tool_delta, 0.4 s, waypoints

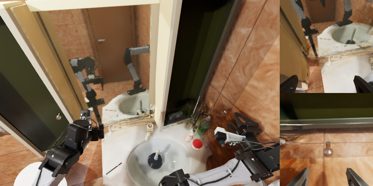R 400 477 307, -5 5 100, -1 -100 5, 61. L -246 578 342, -3 54 84, 100 1 3, 92. Camera 895, -1 71 71, 100 1 0

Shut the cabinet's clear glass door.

R503499541500499500499 L500500500500500500500
